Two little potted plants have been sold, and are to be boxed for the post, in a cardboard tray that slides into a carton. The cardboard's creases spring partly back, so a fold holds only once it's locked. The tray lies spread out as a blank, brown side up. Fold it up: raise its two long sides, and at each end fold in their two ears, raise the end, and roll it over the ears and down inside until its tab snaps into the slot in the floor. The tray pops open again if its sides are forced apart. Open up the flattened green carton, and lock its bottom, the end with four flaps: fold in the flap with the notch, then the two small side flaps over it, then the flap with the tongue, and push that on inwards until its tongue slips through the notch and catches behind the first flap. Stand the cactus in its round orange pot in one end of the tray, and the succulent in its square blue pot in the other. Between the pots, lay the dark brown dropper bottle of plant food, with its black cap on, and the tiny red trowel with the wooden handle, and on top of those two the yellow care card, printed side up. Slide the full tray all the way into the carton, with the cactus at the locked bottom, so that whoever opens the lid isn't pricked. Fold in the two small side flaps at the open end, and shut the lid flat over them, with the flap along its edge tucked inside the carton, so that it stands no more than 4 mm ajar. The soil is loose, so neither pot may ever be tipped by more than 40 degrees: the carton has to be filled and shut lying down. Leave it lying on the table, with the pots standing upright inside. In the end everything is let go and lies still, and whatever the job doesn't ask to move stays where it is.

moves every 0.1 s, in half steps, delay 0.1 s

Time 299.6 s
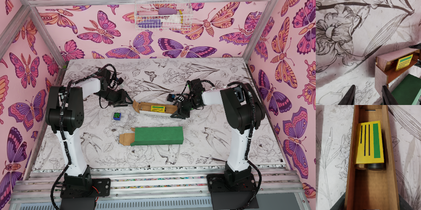C557 R521717376430571509512499599054 L466710385565576507576436493041

L525510496500500500512
L535506498500498500508
L542500500
L549498499
L547496500
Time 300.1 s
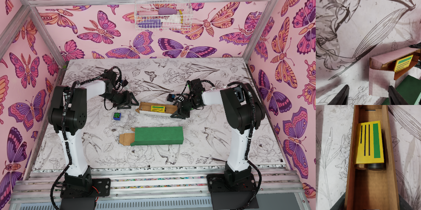C557 R521717376430571509512499599054 L473711383565576505576436493056

L535494502
L523492506
L516492508
L514492507
L517490506
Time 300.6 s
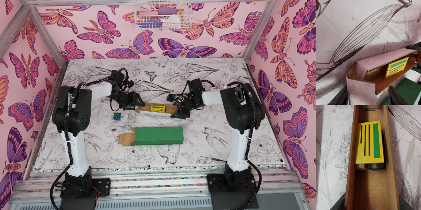C557 R521717376430571509512499599054 L480712382565576505576436494056

L513490505
L511486506
L511484506
L513480505
L515478505
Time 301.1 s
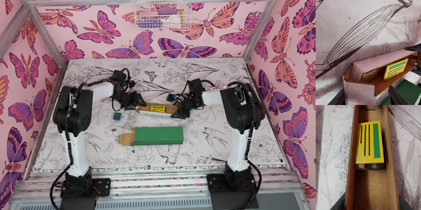C557 R521717376430571509512499599054 L481712382564577505577437495056

L515478505
L513478505504502495500
L513478505504502495500
L513478505504502495500
L513478505504502495500
L513480505502502494500
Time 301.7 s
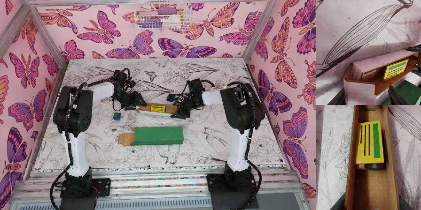C557 R521717376430571509512499599054 L481711381563578506578438495057

L511480506502502494500
L511482506502502494500
L511484506505502493500
L511488504505502493500
L509490503504502495500
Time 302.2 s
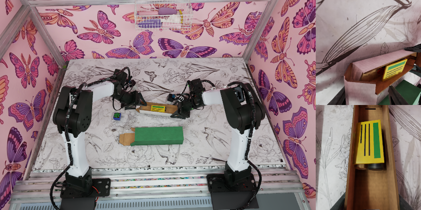C557 R521717376430571509512499599054 L482710382562578506578438496057

L509492503504502495500
L509494503502502494500
L508494503502502494500
L508496503
L506496502
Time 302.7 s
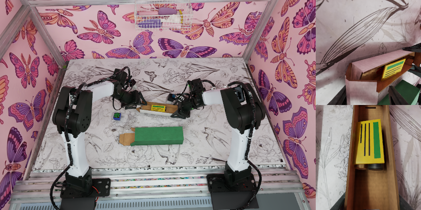C557 R521717377430571510512499599054 L482709382563577506577437495057

hold
hold
L494506500
L492508499
L494508500
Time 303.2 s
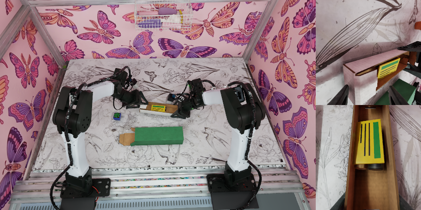C557 R522717377430571510512499599054 L484708382566575506575434493057

L494508500
L489510500499500504489
L487512502499500504489
L487512502499500502481
L489512502499500502487
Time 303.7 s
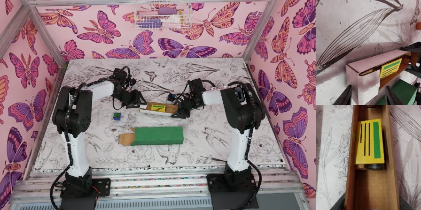C557 R522717377430571510512499599054 L483708382565576507576435494044

L493514502501500515492
R499502497 L498516499501500528500
R499504497 L498518499503500539500
R499502497 L499520497505500546500
R497502497 L497522497504498548500
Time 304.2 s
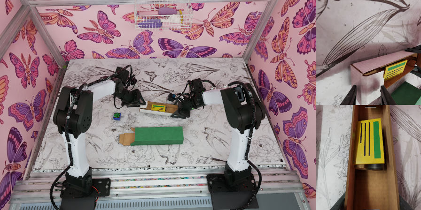C557 R522717377430571510513499599054 L482709383557582508582444492034

R497504497 L495524496503498550500
R497502497 L495526496501496551500
R497502497 L492528497501496551500
R497504497 L491536497500494553495
R497504497 L489542496500494553495
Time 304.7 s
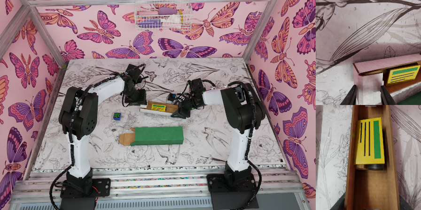C557 R522717377430570510513499599054 L483708383535593512594466489034

R497504497 L489542496500494553495
R497504497 L489544494500496553500
R497504497 L489548494499496540495
R497504497 L487552493497496527500
R497504497 L489554494494496517500
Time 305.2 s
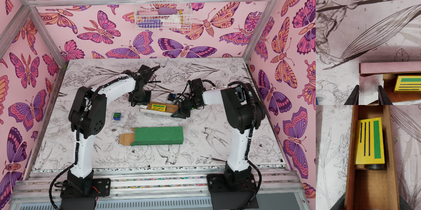C557 R522717377430570510513499599054 L483709384508598516599494490026

R497504497 L489556494493498513500
R497504497 L489558494493498513500
R497502497 L487558493493498513494
R497502497 L487560493493498513494
R497502497 L487558493494498511500
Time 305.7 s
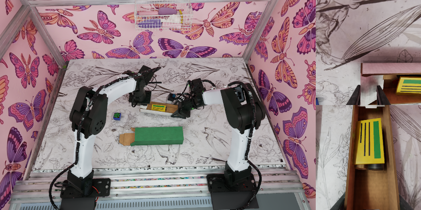C557 R522717377430571510513499599054 L482710384505599516599496490022

R497502497 L490556492493498508500
R495502496 L490556492493498508500
R495502496 L491554490493498508500
R495502496 L491554490493498508500
R495502496 L490554492493498508500
R495502496 L491548490493498508500
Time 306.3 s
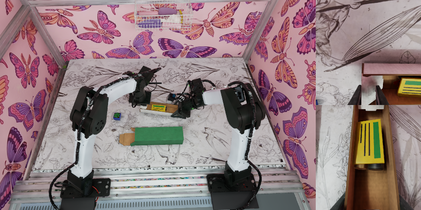C557 R522717377430571510513499599054 L482711384505598517599497490020

R495502496 L491538488493498508500
R495502496502494501500 L492522487494500506500
R495502496502494501500 L492510487494500506500
R495502496502494501500 L492504487494500504500
R495502496502494501500 L492502487496500505500
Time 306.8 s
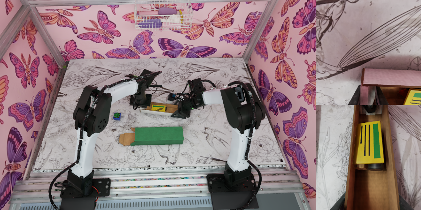C557 R522717377430571510514499599054 L482716385503599516600498491020

R495502496 L495502490
R495502496 L494502492
R495502496 L494500492
R495502496 L494500494
R495502496 L496500494
R495502496 L496500494
R495502496 L496500494
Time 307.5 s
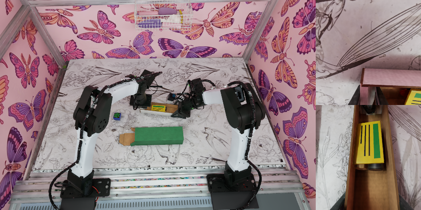C557 R522717377430571510513499599054 L482717384502599516600499491020

R495502496 L495500496
R495502496 L495500496
R495502496 L497500497
R495502496
R495502496 L497498503
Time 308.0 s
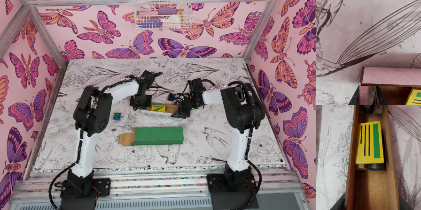C557 R522717377430571510512499599054 L481717383502599514600500491020

R495502496 L499496504
R495502496 L499498504
R495502496 L499496504
R495502496 L499496504
R495502496 L499498504
R495502496 L494496504500500500492
R495502496 L490498505500500500492
R495502496 L488496504501500498491
R495502496 L488496504501500498494
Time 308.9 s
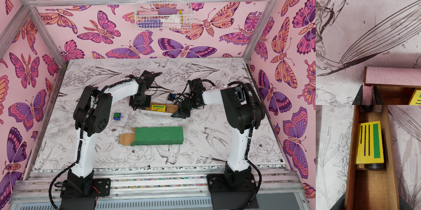C557 R522717377430571510512499599054 L480717383501599514600501491013

R495502496 L492496506
R496502494 L492496504
R495502496 L492496504
R495502496 L492496504
R495502496 L492496504
R496502494 L494496504
R495502496 L494496504
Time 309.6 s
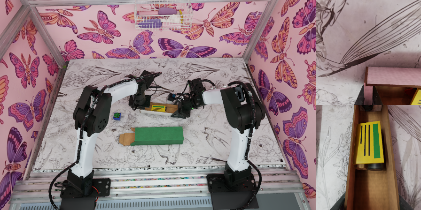C557 R522717377430571510512499599054 L480717383501599514599501490009

R495502496 L497496503
R495502496 L497496503
R495502496 L497496501
R495502496 L497498501
R495502496 L499498502
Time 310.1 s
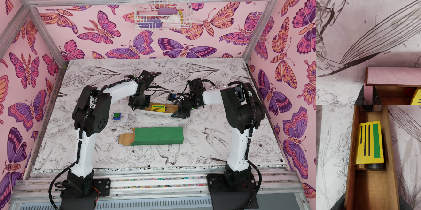C557 R522717377430571510512498599054 L480717383502599514599500490009

R495502496
R495502496
R495502496 L499498504
R496502494 L499498502
R495502496
R495502496
R497500497500498500526
R499498497500498500526 L499500502501500504500
R498498495500498500516 L499500502502502507500
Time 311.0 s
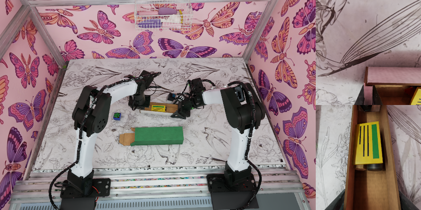C557 R522717378430571511512497599071 L480717383502599514600500491009

R499498491 L500502500501504509500
R497468490 L499502504502502507500
R497438490 L497502503502502507500
R497434490 L498502506502504507500
R494406494503496503500 L498502506502504507500
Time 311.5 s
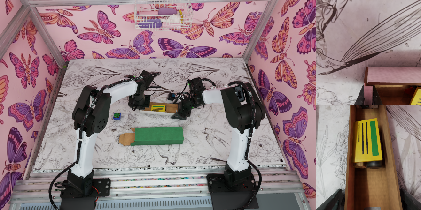C557 R522717378432572510513499599079 L480717382501599513600500493009

R487376502507494509500 L498502506502504507500
R480372508512494513500 L498502506502504507500
R475380510515494516500 L499502508504504506500
R475400504513494517500 L501504509503504503500
R473412503500506517500 L502504507
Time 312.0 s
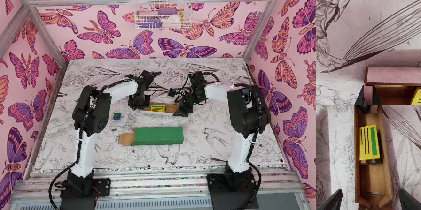C557 R525708376436577508515503599079 L479717382499599513600502492008

R470408506493520521500 L502504507
R466400511487532523500 L502502505
R468396512485538524500 L502502505
R467396514482540526500 L501500503
R469396515482542526500
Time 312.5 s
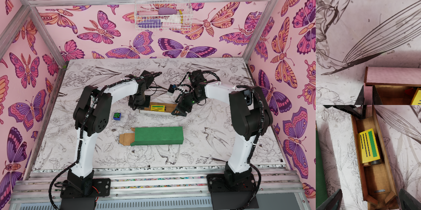C557 R523705375437577508531516594079 L479717383499599513600503491008

R472398513482544526500
R474396512482544526500
R483406511482544526500
R492416510481544525500
R499428508481544525500
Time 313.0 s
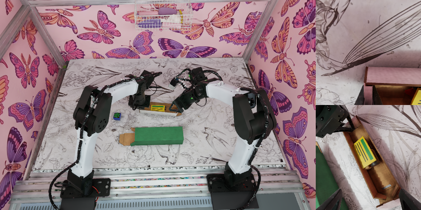C557 R522700375437577512554532578079 L479717383499599514600503491008

R504440506481544525500
R505448504479544524495
R506452508481544525495
R504450514483544524494
R504450514485544524500
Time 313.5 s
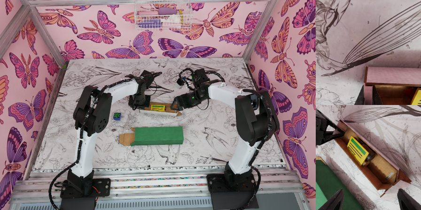C557 R525700374439578513572547551075 L479717383499599514600503491008

R503448516487544525495
R505448517487544525500
R502448518489542524495
R500446519492538523500
R495444520496532522500
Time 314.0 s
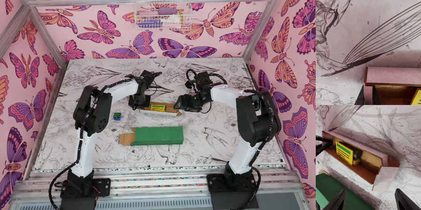C557 R529704373442580515581556514067 L479717383499599514600503491008

R494444521498530523500
R497446520499528521500
R497448520499528521500
R493444521506520519500
R489440519512512519500
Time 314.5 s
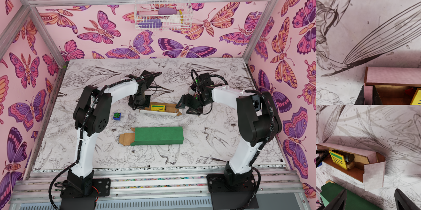C557 R531705373444581516581558490066 L479717383499599514600503491008

R486438521517504519500
R484436522519500517500
R483436524521498518500
R484436522522498516500
R483440519520498516500
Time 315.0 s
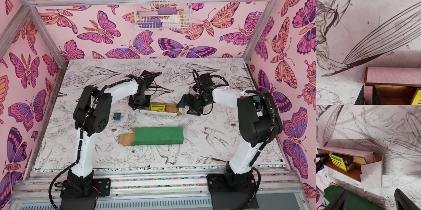C557 R532704373443580518579559486066 L479717383499599514600503491008

R485458512512496513500
R490480505506498508500
R496496501
hold
hold
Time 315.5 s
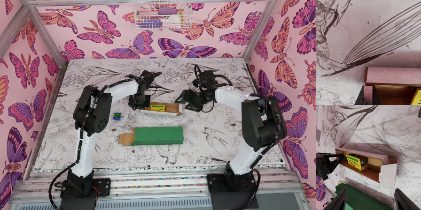C557 R530697375438575524575565491066 L479717383499599514600503491008

hold
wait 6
R504520501499500497495
R503536503499498497495
R504552506
R505564504
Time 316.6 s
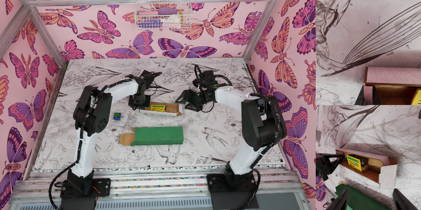C557 R530698376438575524575565491062 L479717383499599514600503491008

R501564503
R494554504
R487536506
R480522508
R478516507
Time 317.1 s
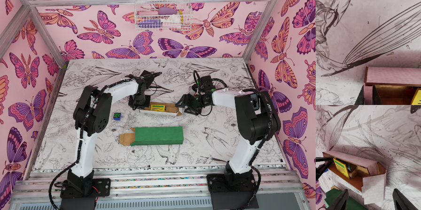C557 R530707376438575523575565490061 L479717383499599514600502491008

R473514503
R473512503
R475510504
R476506506
R475504510
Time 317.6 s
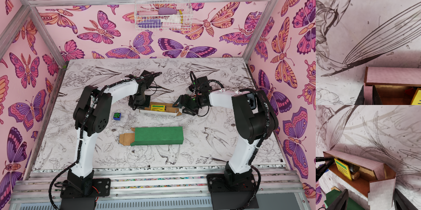C557 R527708376438575522575565491061 L479717383499599514600502491008

R477502511
R479498512
R481498510
R481496510
R480496510
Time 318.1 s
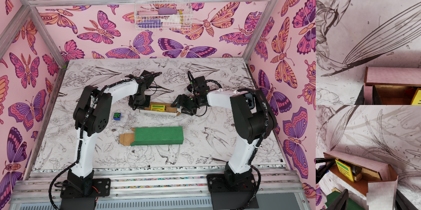C557 R525708376439576523576564490061 L479717383499599514600502491008

R480496510
R480496508
R480496508
R480496508
R481496506503496503500
R481496506503496503500
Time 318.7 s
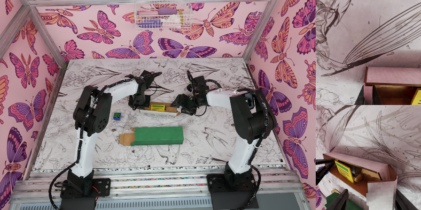C557 R524708377440576523576564489061 L479717383499599514600502491008

R483494507503496503500
R487494506
R490494505
R495494502
R495494502
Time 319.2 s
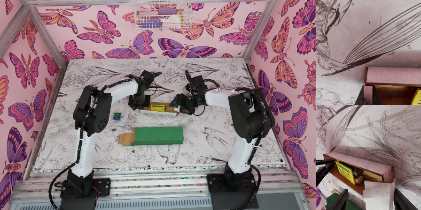C557 R523708377440576523577563490061 L479717383499599514600503492008

R495494502
R495494502
R495494502
R495494502
R495496502
R497496501
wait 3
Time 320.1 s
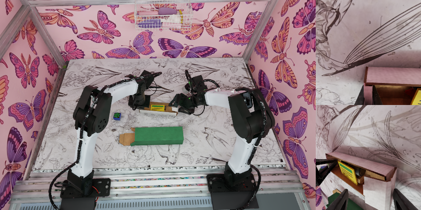C557 R522708377438575523576565491061 L479717383498599514600503492008

hold
R504502499500500500484
R509504499500500500484
R513506498500500500479
R514506496500500500487 L506500500
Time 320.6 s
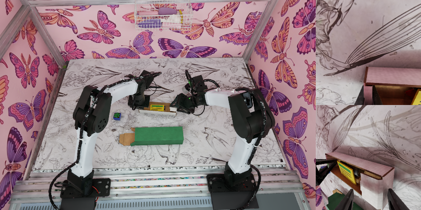C557 R522708378438575523576565491044 L478717383498599514600503492008

R511508498498500487491 L506500500
R506510496497498473500 L508500501
R506512496495500460500 L508500501
R506516496493500453500 L508500501
R506516494494500451500 L508500501
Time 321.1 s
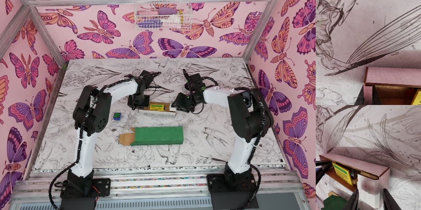C557 R523708378447582522582556490033 L478717383497599514600504492009

R508516494494500451500 L508500501
R511516493493500449500 L511500500
R513518492493502449500 L511500500
R513518492493502449500 L511500500
R516518491493504449500 L510500501
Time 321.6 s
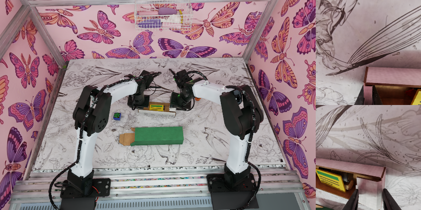C557 R521710378471594518595531490033 L478717383497599514600504492009

R516518491493504449495 L510500501
R518518492493504449495 L508500501
R518520492494504462493 L508500501
R516524491496504475495 L508500501
R516526491498504487500 L508500501
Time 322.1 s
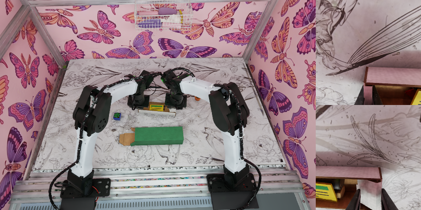C557 R522711378496599515599505490026 L478717383497599514600504492008

R514528490498504489500 L508500501
R514530490498504489500 L508500501
R516534491497504490494 L508500501
R518536492497504490494 L508500501
R516536491497502490500 L506500500
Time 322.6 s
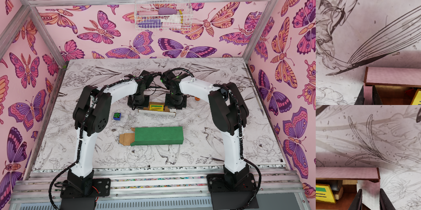C557 R522711378498599516599503490021 L478717383497599514600504492009

R512534490496502492500 L506500500
R512534490496502492500 L507500498
R512534490496502492500 L505500498
R512534490496502492500 L505500498
R510528491496502494500 L504500499
R505516491
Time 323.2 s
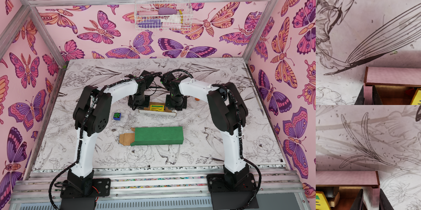C557 R523714378500599516599502489020 L478717383497599514600504492009

R503504492
R500500494 L495500502
R500500494 L495500502
R500498494 L495502502
R500498494 L495500502
R500498494 L497500503
R500498494 L495500502
R500498494 L497500503
R500498494 L497500503
R499498496 L497500503
R499498496 L497500503
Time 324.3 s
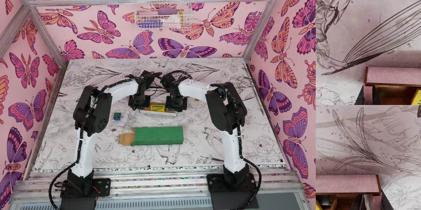C557 R524716378502599515599500488019 L479717383498599514600503491008

R501498496 L497500503
R501498496 L497500503
R499498497 L497500503
R501498498 L497500501
R501498498
L496500501
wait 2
R503498497500500500492
R510498497500500500492
R511498500502500501490
R511496500501500503494
R508496503
